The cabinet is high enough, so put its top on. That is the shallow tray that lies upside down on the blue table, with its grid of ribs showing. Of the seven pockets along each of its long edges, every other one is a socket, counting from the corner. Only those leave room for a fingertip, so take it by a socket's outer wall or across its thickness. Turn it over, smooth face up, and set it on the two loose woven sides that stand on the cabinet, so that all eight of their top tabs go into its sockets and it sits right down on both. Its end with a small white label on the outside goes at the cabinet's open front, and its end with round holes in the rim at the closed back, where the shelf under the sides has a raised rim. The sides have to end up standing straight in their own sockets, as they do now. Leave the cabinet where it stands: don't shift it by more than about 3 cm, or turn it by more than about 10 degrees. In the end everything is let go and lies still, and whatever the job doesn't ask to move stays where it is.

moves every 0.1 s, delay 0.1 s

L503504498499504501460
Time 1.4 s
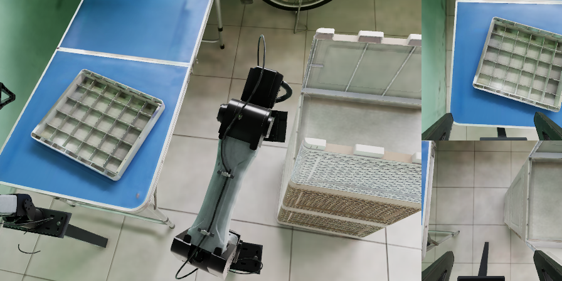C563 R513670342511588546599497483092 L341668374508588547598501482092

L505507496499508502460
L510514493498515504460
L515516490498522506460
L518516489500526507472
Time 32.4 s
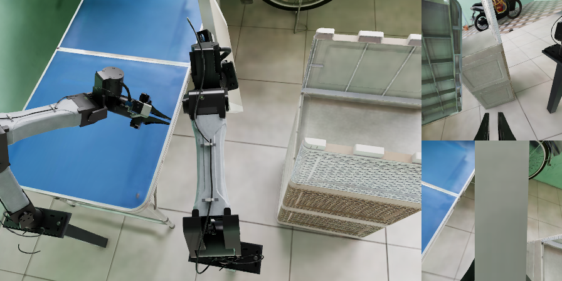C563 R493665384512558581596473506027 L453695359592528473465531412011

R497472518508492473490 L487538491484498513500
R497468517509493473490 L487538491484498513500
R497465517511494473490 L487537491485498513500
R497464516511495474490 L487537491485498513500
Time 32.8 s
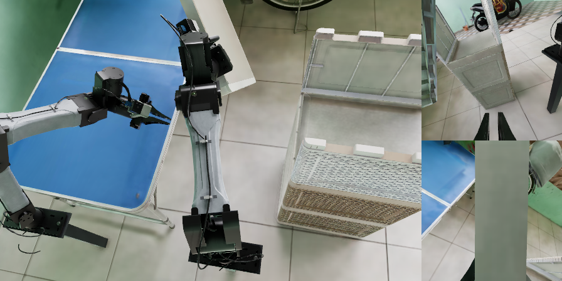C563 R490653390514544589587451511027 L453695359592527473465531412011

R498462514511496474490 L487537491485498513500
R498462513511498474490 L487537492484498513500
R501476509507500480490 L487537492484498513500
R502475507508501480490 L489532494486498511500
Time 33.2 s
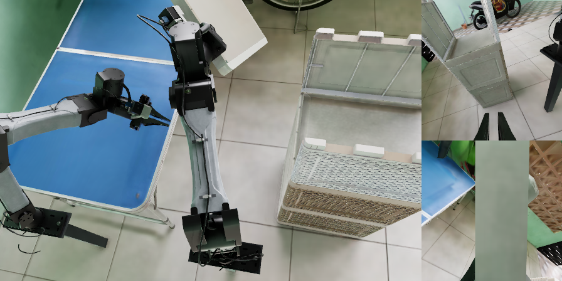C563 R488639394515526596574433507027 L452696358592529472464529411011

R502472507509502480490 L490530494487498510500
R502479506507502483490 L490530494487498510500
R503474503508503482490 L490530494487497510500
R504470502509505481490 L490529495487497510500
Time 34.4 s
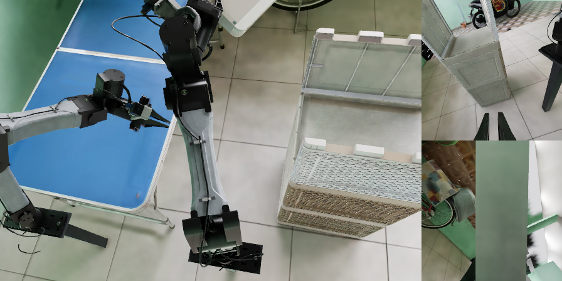C563 R495606390534479592527409470027 L452698358591529472464527411011

R536506471495520489490 L491527495488498509500
R530513479493518491490 L491527496488498510500
R531517478492519492490 L491527496488498510500
R532519475492520492490 L491527496488497509500
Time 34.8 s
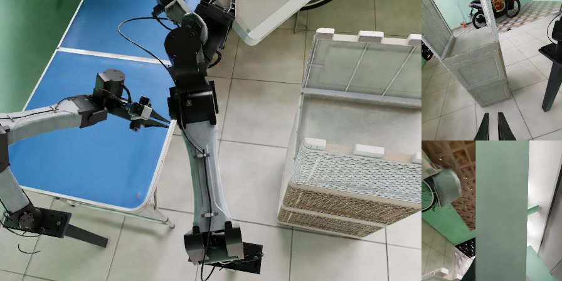C563 R504602381547475584514408465027 L452698358591530472463527411011

R529519477491517493490 L492526496489497509500
R531520474490518494490 L491526496488498509500
R532522471490519494490 L491527495488498510500
R528524476490517495490 L491527495488498510500
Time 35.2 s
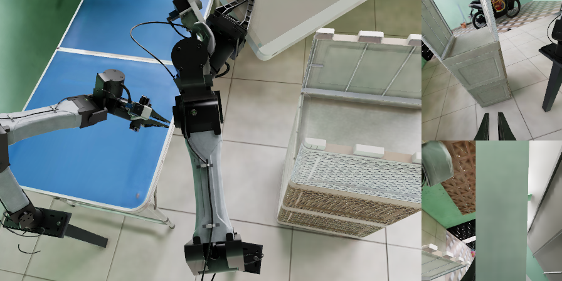C563 R513603372560475576503406466027 L452698358591529472464528411011

R528529476488517496490 L491527496488497509500
R528533476487517496490 L491526496488497509500
R524533480487515497490 L491526496488498509500
R524534479487516497490 L491527495488498510500
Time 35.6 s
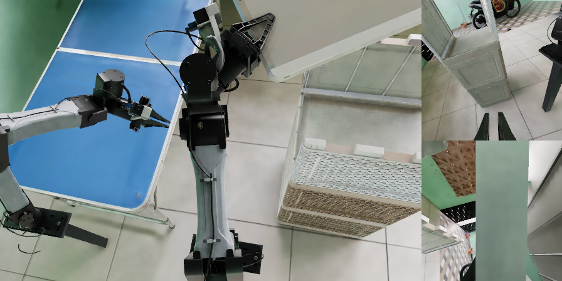C563 R522607362573477565495404472027 L452698358591529472464528411011

R525536478486517498490 L491527495488498510500
R523537480486515498490 L491527496488497510500
R523538482486515499490 L491526496488497509500
R520537485487513499490 L491526496488498509500
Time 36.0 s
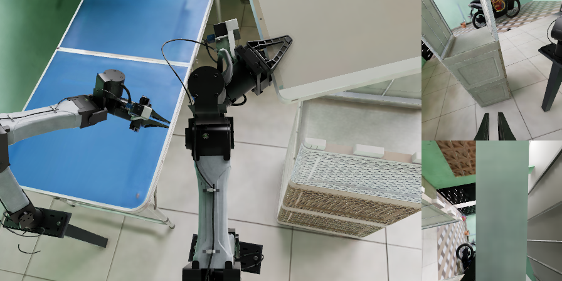C563 R530613353583481553491403479027 L452698358591529472464527411011

R518536489488511499490 L491526496488498509500
R515534492488509499490 L491526496488498509500
R511531497488507499490 L491526496488498510500
R509529500489505499490 L491526496488497510500
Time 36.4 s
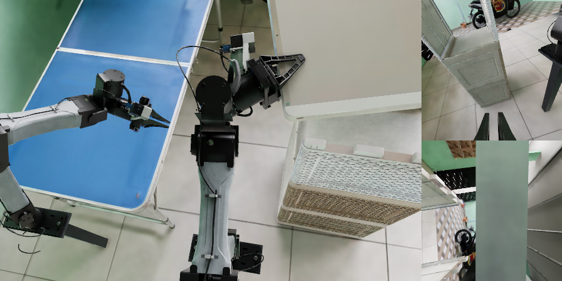C563 R535618347589484542489402485027 L452698358591529472463527411011

R508528503490504499490 L492526496488497509500
R508528505490503499490 L492525496489497509500
R508528505490502500490 L492526496489497509500
R508528505490502500490 L491526496489498509500
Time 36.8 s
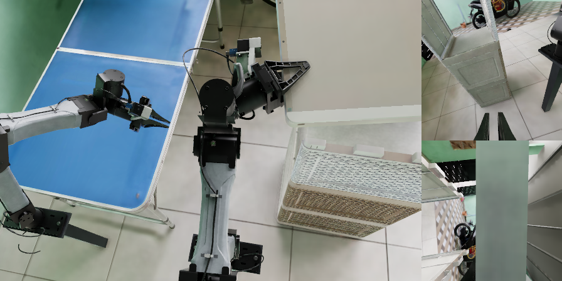C563 R537620345591484537488402487027 L452698358591529472464527411011

R507528506490502500490 L491526496488498510500
R506528506491502500490 L491526496488497509500
R505525507491501500490 L492526496489497509500
R504523507491500499490 L492526496489497509500
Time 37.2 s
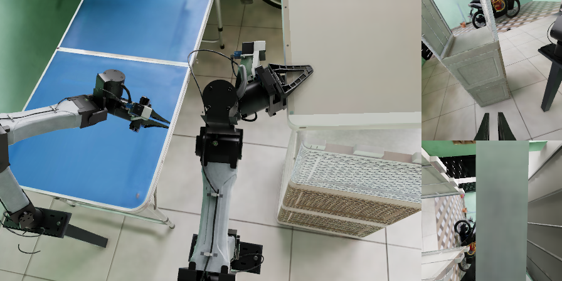C563 R539622344593485535488401488027 L452698358591529472463527411011

R503522508491499499490 L491527496488498510500
R502522509491499499490 L491527496488498510500
R501521509491498500490 L491526496488497510500
R501521509491498500490 L492525496489497509500
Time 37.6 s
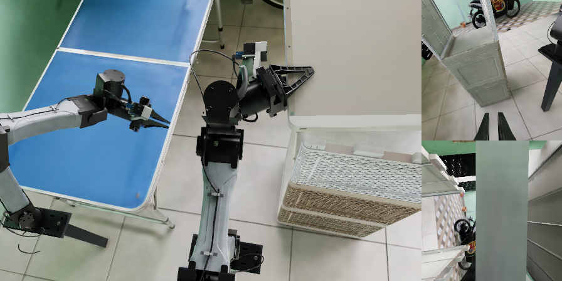C563 R539623344593485534488401488027 L452698358591530471463527411011

R501521509491498500490 L492525496489497509500
R501520509492498500490 L492526496489497509500
R501520509492498500490 L492526496489498509500
R501520509492498500490 L492526496489498509500
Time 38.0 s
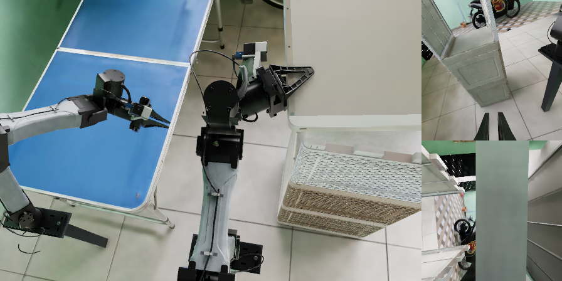C563 R539623344593485534488401489027 L452698358591529472463527411011

R501520509492498500490 L491526496489497509500
R501520509492498500490 L491526496488497509500
R501518508492498500490 L491526496488497509500
R501512507495498499490 L491526496488498510500
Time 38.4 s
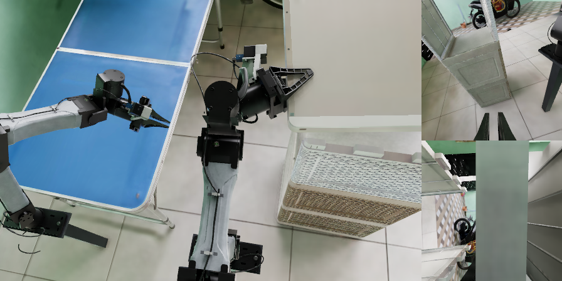C563 R540626344593487535489401493027 L452698358591529472464527411011

R500505504 L491527496488498510500
R500502502 L491526496489498509500
L492525496489497509500
L492525496489497509500
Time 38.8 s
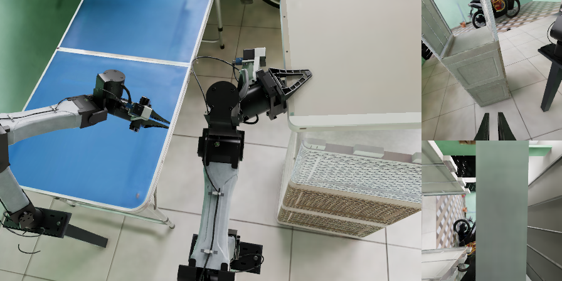C563 R539628346592487536488401495027 L452698358591530471463526411011

L492525496489498509500
L492525496489498509500
L492525496489498509500
L492525496489497509500
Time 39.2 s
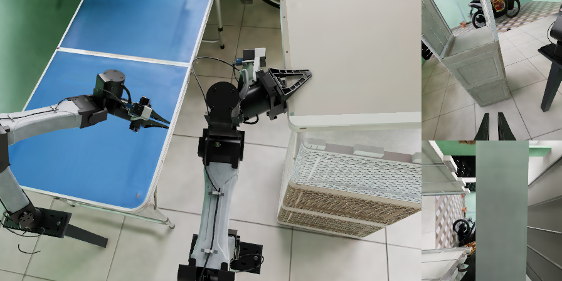C563 R540628346592487536488401496027 L452698358591530471463526411011

L492525497489497509500
L492525496489498509500
L492525496489498509500
R505505499499502501490 L492525496489497509500
R509511499499503501490 L492525496489497509500
R512515499498504501490 L492525496489498509500
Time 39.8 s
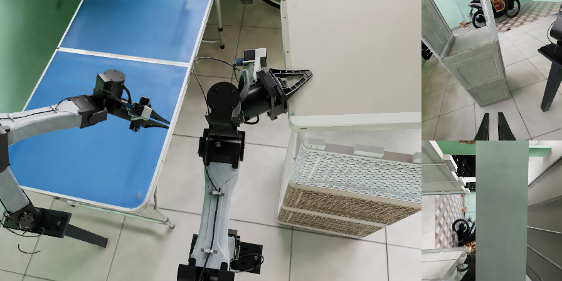C563 R540628346592487536488401496027 L452698358591530471463527411011

R513518500498504501490 L492525496489498509500
R513518501499504501490 L492525496489498509500
R513518503499504502490 L492525496489497509500
R513520504498504502490 L492525496489497509500
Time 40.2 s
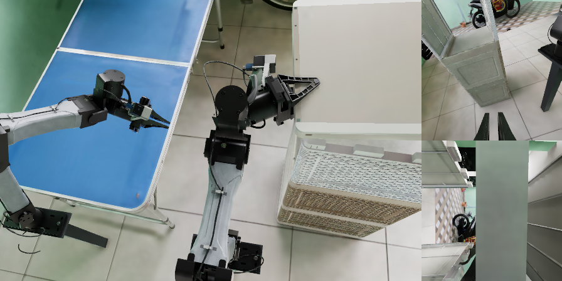C563 R545633344594488531488401499027 L452698358591530471463527411011

R513520506498503502490 L492525496489497509500
R510518507498502502490 L492525496489498509500
R508515507498502502490 L492525497489498509500
R507513506 L492525496489498509500
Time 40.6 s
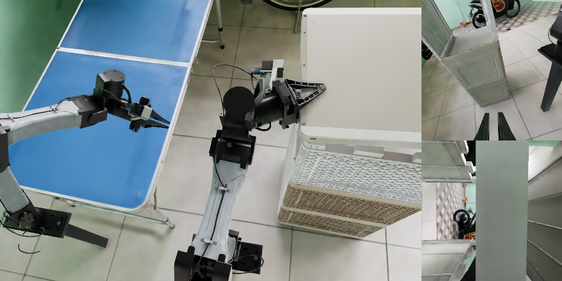C563 R548637343596489528489401501027 L452698358591530471463527411011

R507513505500502501490 L492525496489497509500
R508513504 L492525496489497509500
R506512505499502502490 L492525496489498509500
R506512505498502502490 L492525496489498509500
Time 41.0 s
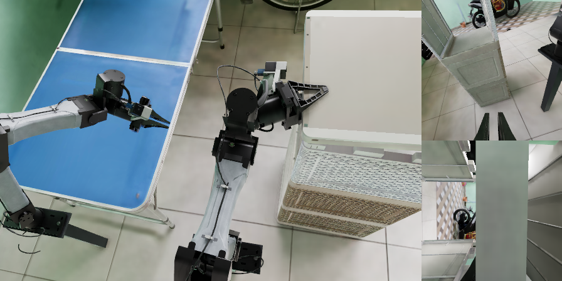C563 R550639343596489526489401501027 L452698358591530471463527411011

R506512505499502502490 L492525496489497509500
R506512504499502502490 L492525496489497509500
R505510504 L492525496489498509500
R503508504 L492525496489498509500
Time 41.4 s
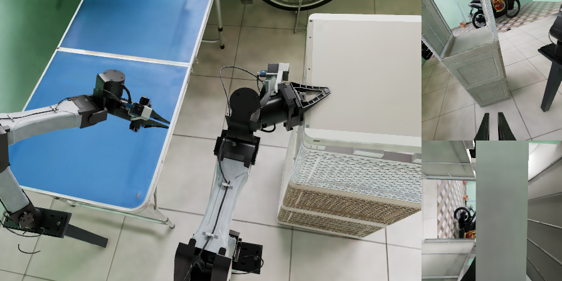C563 R551641343596490525489401503027 L452698358591530471463527411011

R502506504 L492525496489498509500
R502506504 L492525496489497509500
R502506504 L492525496489497509500
R502506504 L492525496489497509500
R502506504 L492525496489498509500
R502505503 L492525496489498509500
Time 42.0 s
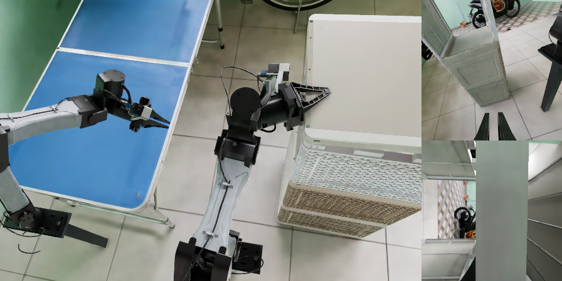C563 R551642344596491525490401503027 L452698358591530471463527411011

R501503502 L492525496489498509500
L492525496489498509500
L492525496489497509500
L493523497490498508500
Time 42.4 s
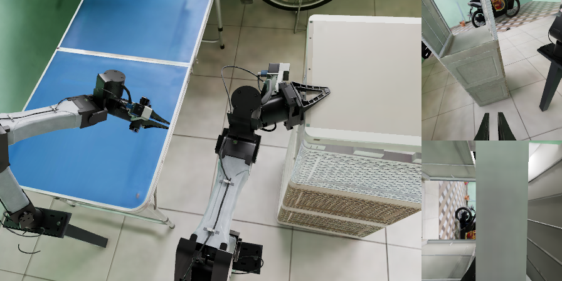C563 R552643345596491526490401503027 L451699357591531471463524410011

L495518499492498506500
L496515500494498505500
L496514500495498505500
R500499498 L496514499495498505500
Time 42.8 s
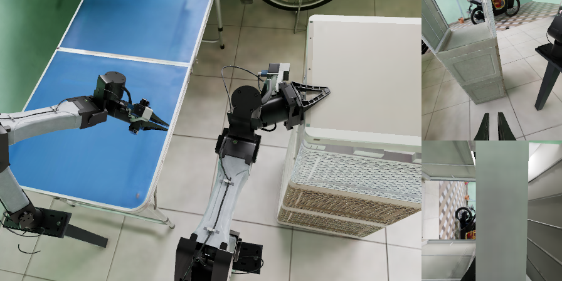C563 R552643345596492525490401503027 L451700357590532471463521409011

L497514499495498504500
L497514499495498504500
L497514499495499504500
L497513500495499504500
